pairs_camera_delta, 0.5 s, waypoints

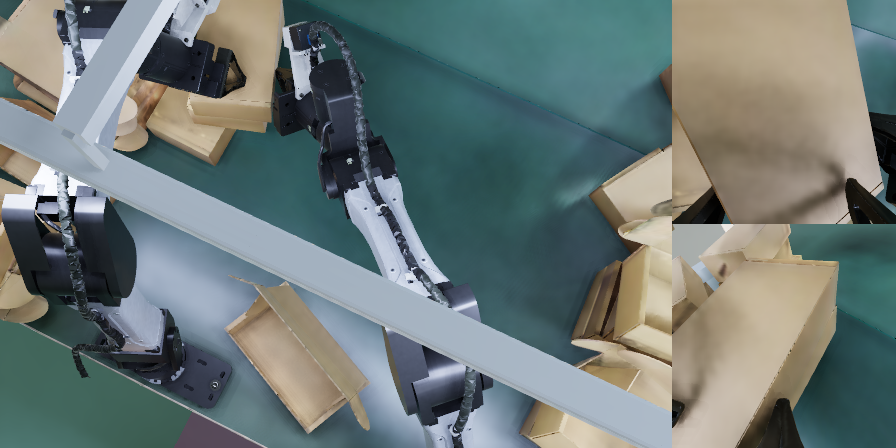R -76 -208 994, -52 -59 62, 85 -36 37, 0. L -167 -205 970, 45 1 90, 86 27 -43, 83. Camera 1063, 0 -24 -97

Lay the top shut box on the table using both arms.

R: position x=-8 y=-6 z=-32 rotation rx=+0.5 ry=-0.7 rz=-1.6 grip=+1 | L: position x=+4 y=-8 z=-33 rotation rx=+0.1 ry=+2.3 rz=+1.7 grip=-1
